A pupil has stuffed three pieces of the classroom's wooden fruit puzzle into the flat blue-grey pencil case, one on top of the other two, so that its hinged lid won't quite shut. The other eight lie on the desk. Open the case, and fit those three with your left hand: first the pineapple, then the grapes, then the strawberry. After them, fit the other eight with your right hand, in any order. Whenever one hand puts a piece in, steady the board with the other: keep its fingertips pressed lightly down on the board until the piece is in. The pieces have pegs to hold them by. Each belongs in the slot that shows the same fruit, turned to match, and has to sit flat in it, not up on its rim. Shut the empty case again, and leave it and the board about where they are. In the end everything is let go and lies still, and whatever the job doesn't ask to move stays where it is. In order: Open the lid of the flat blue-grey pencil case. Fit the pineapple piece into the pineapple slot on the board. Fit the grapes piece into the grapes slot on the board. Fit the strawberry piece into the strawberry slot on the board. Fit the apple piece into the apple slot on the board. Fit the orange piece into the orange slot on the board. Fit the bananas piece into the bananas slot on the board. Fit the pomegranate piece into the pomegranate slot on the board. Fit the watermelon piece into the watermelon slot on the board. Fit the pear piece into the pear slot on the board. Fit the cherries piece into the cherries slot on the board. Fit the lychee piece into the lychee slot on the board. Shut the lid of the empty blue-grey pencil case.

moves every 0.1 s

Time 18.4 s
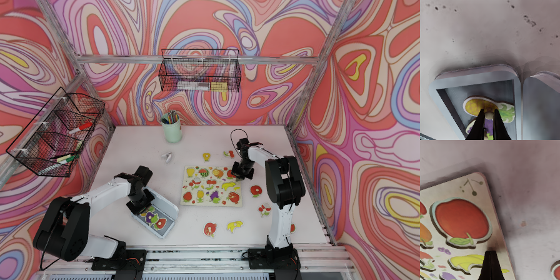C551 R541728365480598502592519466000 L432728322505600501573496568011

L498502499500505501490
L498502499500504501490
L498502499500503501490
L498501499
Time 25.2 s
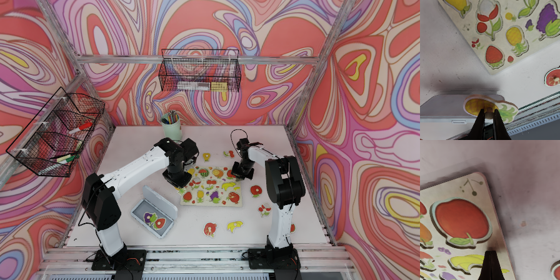C551 R541728365480598502592520466000 L473698339503600495574494433011

L568533522504558503490
L564540521506555502490
L544548514505542501490
L529553510503530501490
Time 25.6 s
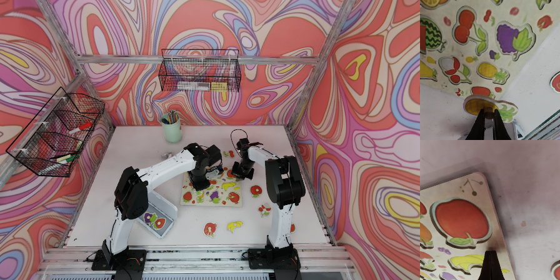C551 R541728365480598502592520466000 L490710344498600495533496406011

L514550506502518501490
L506548503501510502490
L503538501501506501490
L503529500501503501490
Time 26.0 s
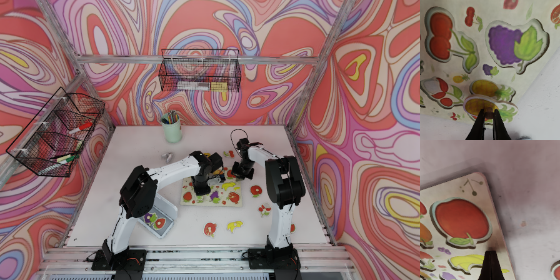C551 R541728365480598502592520466000 L490722344496600494523495403011

L504518501
L504513501
L503512500
L502512499
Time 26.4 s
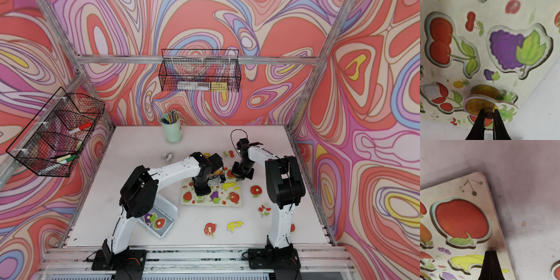C551 R541728365480598502592520466000 L491723345497600495522496403011

L501512498
L501510498
L501506498
hold
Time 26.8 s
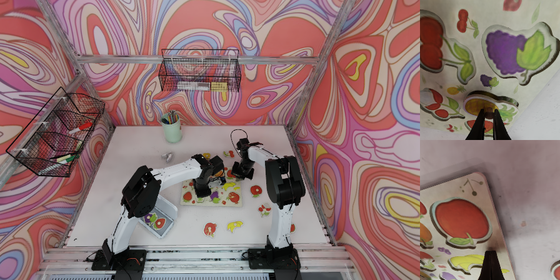C551 R541728365480598502592520466000 L491726345495600495521496402011

hold
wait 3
L500500499
L500502499
L500502499499499501490
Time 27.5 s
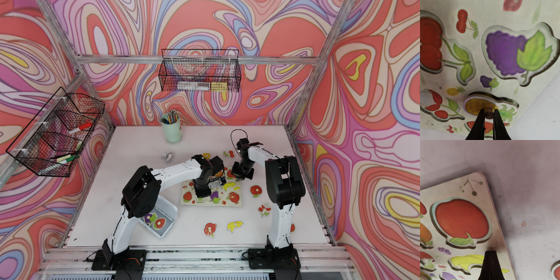C551 R541728365480598502592520466000 L491726345495600495521497402011

L500502499
L500504499
L500506499499499502490
L499507498
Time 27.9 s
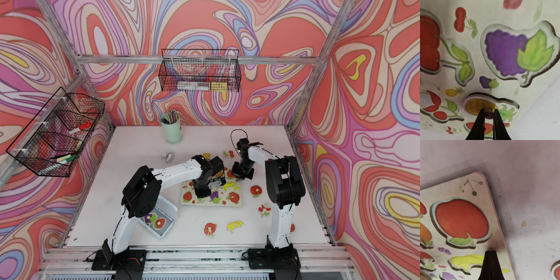C551 R541728365480598502592520466000 L491727344494600495521496402011

L499507498
L500505499
L500505499
L500505499
L500505499
L500504499
L500505499
L500504499
L500504499
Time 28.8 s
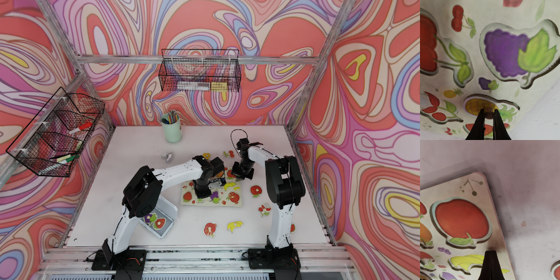C551 R541728365480598502592520466000 L491728344493600495521497402011

L500504499
L501497500500499499490
L503489501502499498490
L501495501501499499514
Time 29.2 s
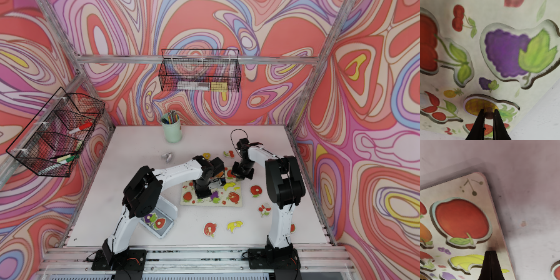C551 R541728365480598502592520466000 L491728344493600496522497402011

L499501501500499500500
L500501498
L501500495499500501489
L502496495500500500489
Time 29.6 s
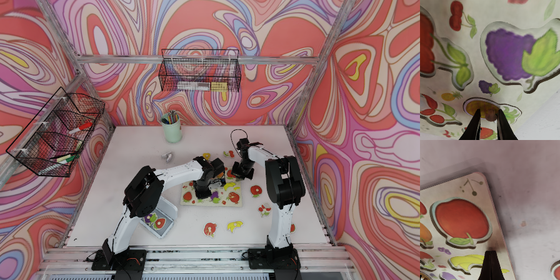C551 R541728365480598502592520466000 L491729344492600496522498403017

L502496494499500500493
L500497498
L498497503499499499500
L497501502
L496504501498499500500
L498504500
L498504500
L498504500
L498504500
L498504500
L498504500
L498504500
L498504500
L499500500499500500509
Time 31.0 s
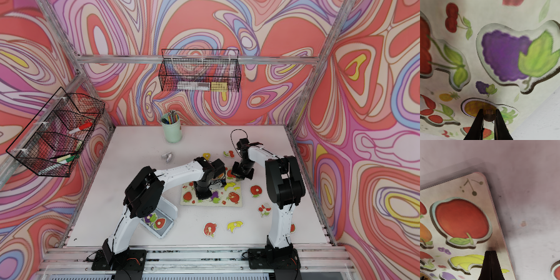C551 R541728365480598502592520466000 L491729344492600496522498403015

L500496501500500499509
L495483497500500501506
L490469495499500502500
L484445492500491501500
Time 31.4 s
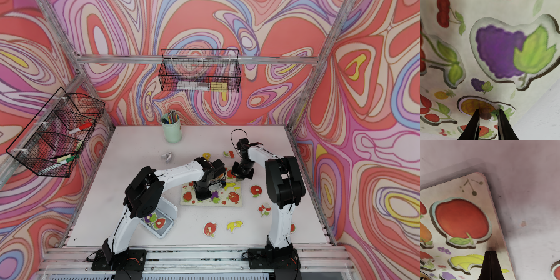C551 R541728365480598502592520466000 L490728342490599494523496403021

L481422491501483499500
L476404491505463494514
L473394491509446490514
L460411486509435489508
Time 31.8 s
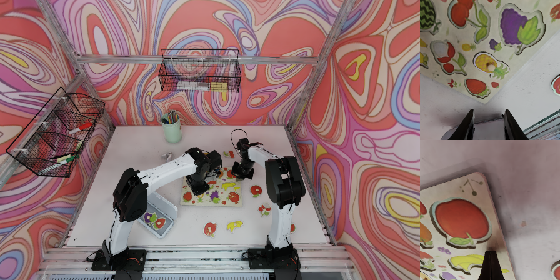C551 R541728365480598502592520466000 L485707340495600497553500415035

L452432482507430489500
L439460473504429491500
L432478467501430493500
L430488467501430493500
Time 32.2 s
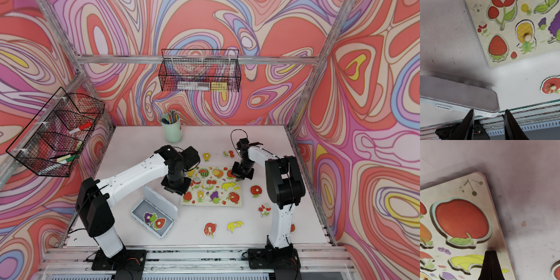C551 R541728365480598502592520466000 L466698329500600498594500467035

L433489470504431492500
L441495477506429491500
L448501482507428490500
L458515490507426490500
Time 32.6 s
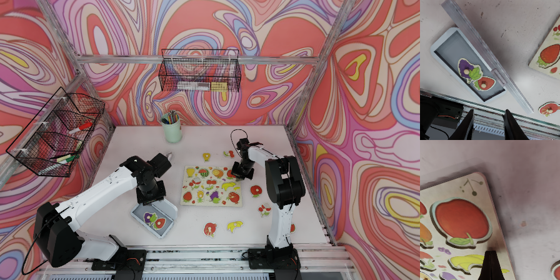C551 R541728365480598502592520466000 L447700319503600502593496536035

L466527496507426490500
L475541496504439493500
L482549495503452495500
L492546498503470496500
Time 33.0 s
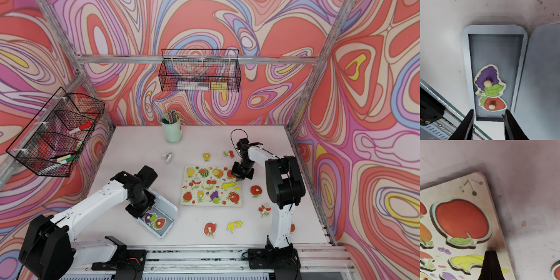C551 R541728365480598502592520466000 L437716314501600501557498582035

L498539502504483497500
L502524507505491497500
L502516506504495497500
L502505506504497497500
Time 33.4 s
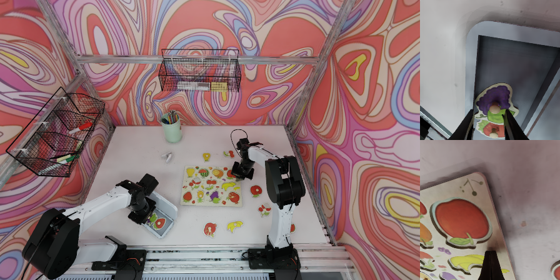C551 R541728365480598502592520466000 L437726313501600501549499587035

L502499505504498497500
L501497505503498498500
L501497505503499498500
L501497505503499498500
L501497505503499498500
L501497504503499498500
L501497504503499498500
L501497504503499498500
L501497504503499498500
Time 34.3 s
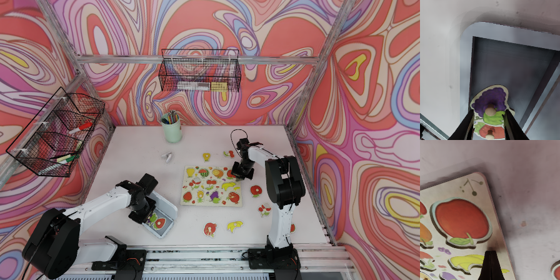C551 R541728365480598502592520466000 L437727314502600503548496588035

L500496501
L500496498
L499498497
L499499496
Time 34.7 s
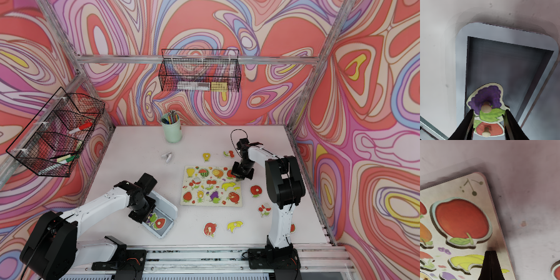C551 R541728365480598502592520466000 L438726315504600506548493588035

L499500496
L499500497
L499500497
hold
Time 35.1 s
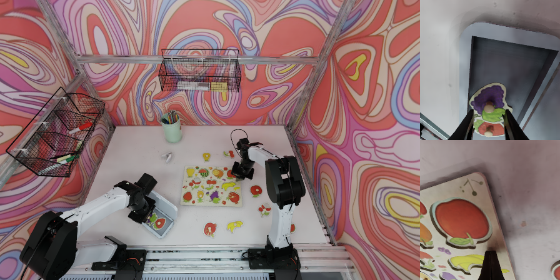C551 R541728365480598502592520466000 L437726314503600505548494588035

hold
hold
hold
hold
L500504501499500501489
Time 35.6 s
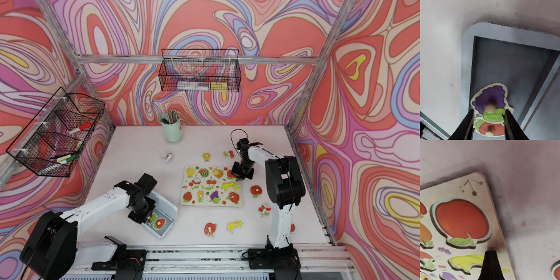C551 R541728365480598502592520466000 L437726314503600504548495588033

L499508502497500501489
L498512500495500502489
L497515497493501503495
L498511499495501502494
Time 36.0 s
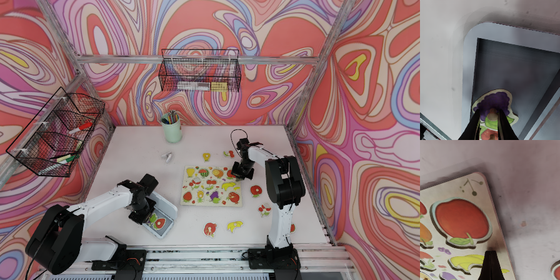C551 R541728365480598502592520466000 L436729313501600499547501588020

L499507500
L500503502500501500480
L500502503501501500481
L500500502502501499489
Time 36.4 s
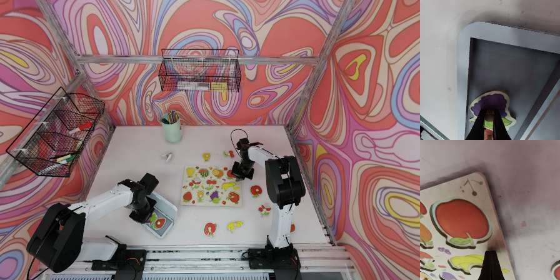C551 R541728365480598502592520466000 L437728314501600499547500588011

L501495504505501498489
L502496504505501498489
L503498505504502499490
L502501503
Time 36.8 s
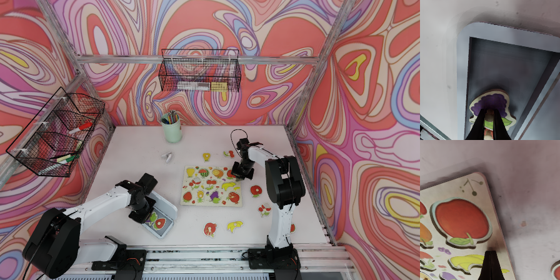C551 R541728365480598502592520466000 L437727314503600503547496588011

L501502503
L501502503
L501502503
L501502503
L500502503
L500502502
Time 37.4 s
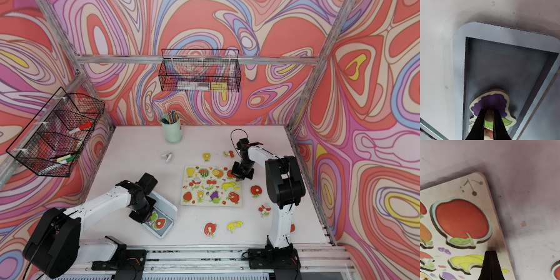C551 R541728365480598502592520466000 L438727315503600504547495588011

L499502501
hold
hold
hold
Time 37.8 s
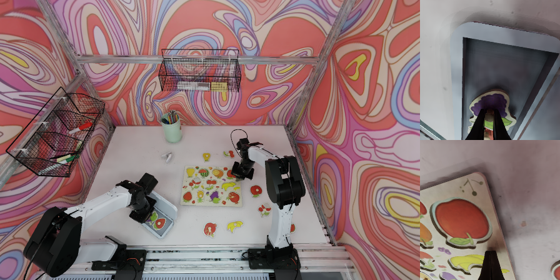C551 R541728365480598502592520466000 L438728315503600504548495588011

hold
L501496502502500499490
L502491505505500497490
L504485508509499496490
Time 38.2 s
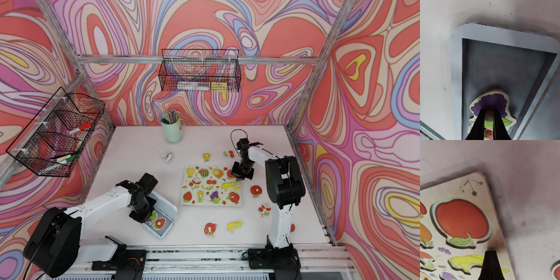C551 R541728365480598502592520466000 L438727316504600505548494587011

L505480510512499494490
L499476498505499497490
L493475486498499501490
L492459484494499502490
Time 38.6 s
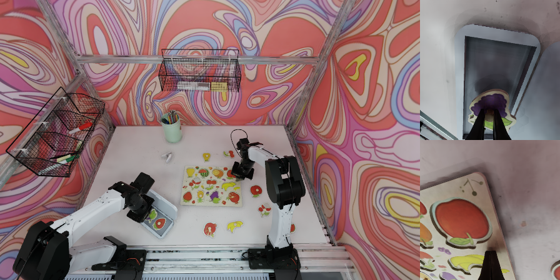C551 R541728365480598502592520466000 L437721315506599510548488587011

L495441490496499502490
L502431502501499499490
L506432506503499498490
L515453506503499499490
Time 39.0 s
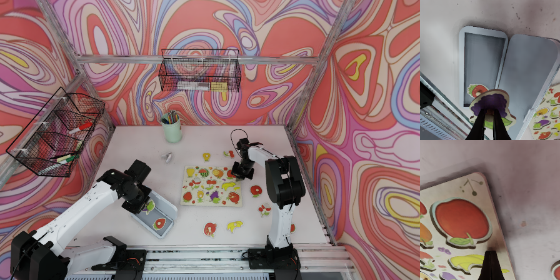C551 R541728365480598502592520466000 L440701319508599515549483586011

L525470507502499499490
L541487508
L552493512499495499490
L563493515500494499490
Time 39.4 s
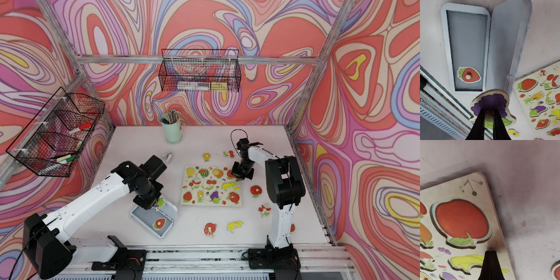C551 R541728365480598502592520466000 L453698320507599512553486583011

L570493518501492498490
L570493518500495499490
L566494516499498499490
L560494514497508501490
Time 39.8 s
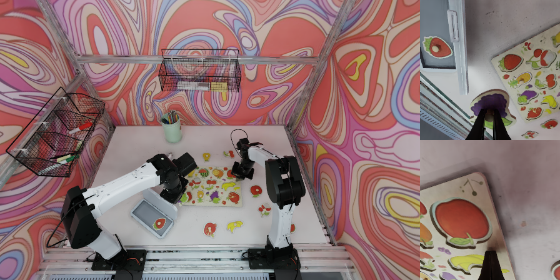C551 R541728365480598502592520466000 L476698326507599511556488582011

L555494511495517503490
L551497510494530505490
L548501508493540507490
L543508507494547508490
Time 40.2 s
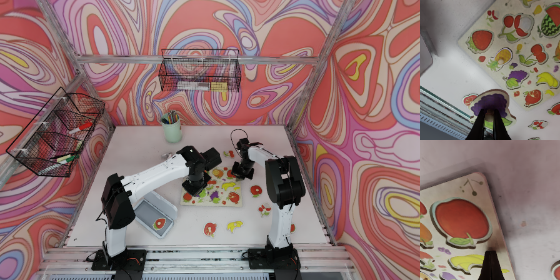C551 R541728365480598502592520466000 L495699332505600507577492563011

L541513507495551508490
L538522509497552507490
L537529513500552505490
L524540515500543505490
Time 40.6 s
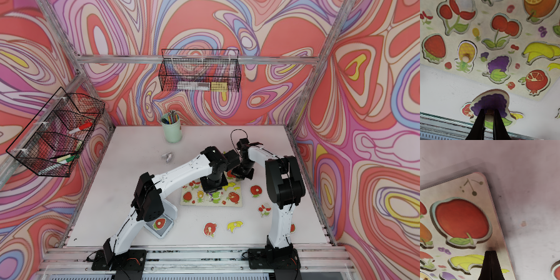C551 R541728365480598502592520466000 L508707336502600503598498519011

L513548516500534505490
L505547517500521503490
L501545518500512502490
L500534515500505501490
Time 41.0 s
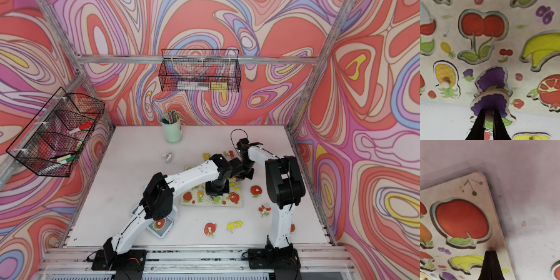C551 R541728365480598502592520466000 L509722338497600501600503496011

L499525514
L499514511
L499507508
L500503506
